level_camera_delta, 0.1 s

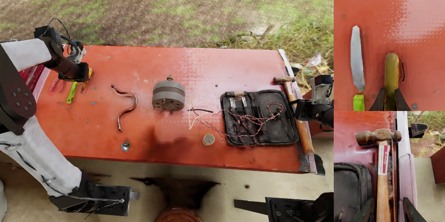R 460 560 289, 3 73 68, 100 1 -5, 44. L -357 550 426, 2 94 35, 100 0 -6, 15. Camera 575, -3 90 44, 100 4 0

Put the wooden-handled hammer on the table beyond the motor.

R497503504499499500501 L502508494499500499485
